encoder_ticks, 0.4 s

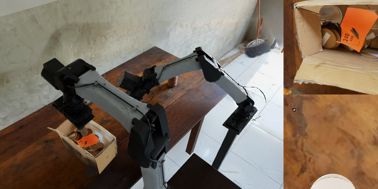R joints 43 139 113 -36 0 0, 422 92 29, 35 33 -88, 69 -72 0, 49. L joints 9 97 107 -80 0 90, 362 362 249, 32 4 -95, -94 -13 -33, 77. Camera -129 535 812, 50 -52 -69, -71 -70 1
2543,3629,3335,1642,2050,2043,49,2145,3157,3262,1136,2053,3073,77

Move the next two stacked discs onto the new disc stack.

2541,3631,3331,1647,2048,2038,80,2145,3157,3262,1136,2053,3073,78
